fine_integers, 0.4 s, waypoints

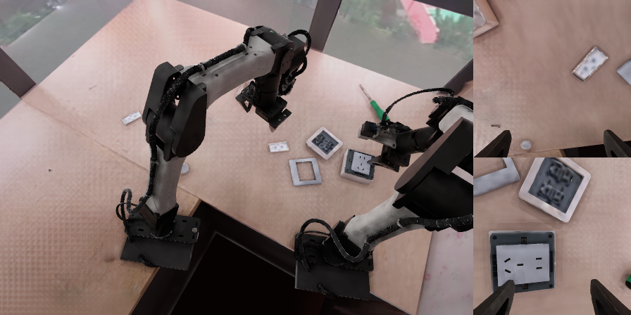R 286 -330 87, 25 35 -90, 96 -20 20, 76. L 313 2 133, 1 1 -100, -58 -81 -1, 93. Camera -114 6 733, 44 7 -90, 15 -99 0
28582,-33047,8658,-22603,-19203,-6559,7626,31330,168,13285,-29773,9550,-14,9284

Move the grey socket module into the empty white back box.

26834,-31965,8932,-22292,-18777,-6071,7586,30768,638,13819,-29794,9731,47,9400
